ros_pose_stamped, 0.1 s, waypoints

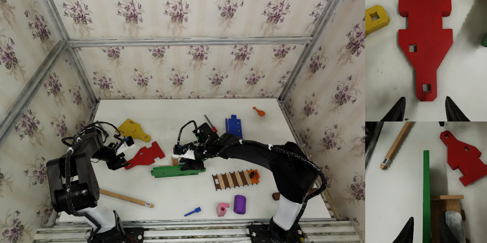R 256 49 98, -6 70 -71, 100 6 -2, 32. L 308 316 61, 24 -43 -87, -86 -51 1, 53. Camera -149 59 875, 64 -2 -77, -2 -100 0
right_pose: {position: {x: 0.2565, y: 0.0492, z: 0.0979}, orientation: {x: -0.637, y: -0.671, z: -0.253, w: 0.282}}
right_gripper: {position: 0.0324}
left_pose: {position: {x: 0.3082, y: 0.3163, z: 0.0607}, orientation: {x: 0.841, y: -0.479, z: 0.215, w: 0.131}}
left_gripper: {position: 0.0531}

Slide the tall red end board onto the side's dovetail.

right_pose: {position: {x: 0.2556, y: 0.0489, z: 0.0972}, orientation: {x: -0.640, y: -0.669, z: -0.253, w: 0.280}}
right_gripper: {position: 0.0330}
left_pose: {position: {x: 0.3091, y: 0.3102, z: 0.0671}, orientation: {x: 0.838, y: -0.479, z: 0.226, w: 0.131}}
left_gripper: {position: 0.0538}
